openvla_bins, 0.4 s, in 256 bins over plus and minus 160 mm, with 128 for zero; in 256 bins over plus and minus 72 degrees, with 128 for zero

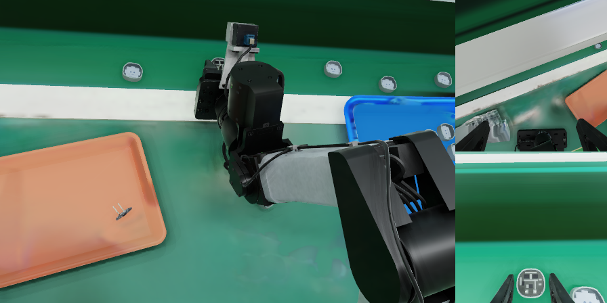R -10 -128 817, -20 -65 73, 96 1 27, 39. L -387 -145 389, -11 -11 99, 94 33 14, 94. Camera 705, 26 -34 -90

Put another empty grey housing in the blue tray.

133 132 115 126 125 130 138 128 128 128 128 128 128 255
